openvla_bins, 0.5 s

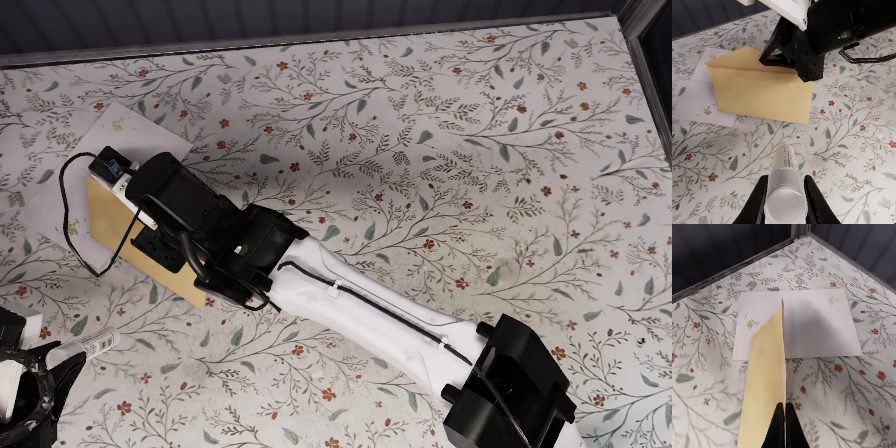R -231 -16 663, -66 -18 73, 53 -80 28, 2. L -272 134 527, 27 -43 86, 93 35 -12, 25. Camera 765, 1 -34 -94

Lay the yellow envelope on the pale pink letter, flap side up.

115 128 129 128 128 128 0 128 128 128 128 128 128 32
